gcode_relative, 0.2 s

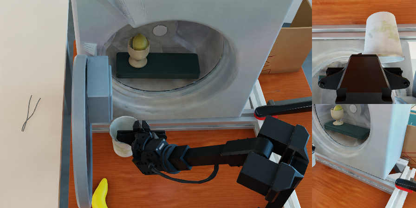R 253 190 111, 82 -1 -57, 1 100 -1, 8. Camera -207 247 842, 58 -10 -81, -6 -99 9

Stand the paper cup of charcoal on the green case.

G91 G1 X0.4 Y-1.1 Z2.6 A0.1 B-0.5 C-0.4 S3.1
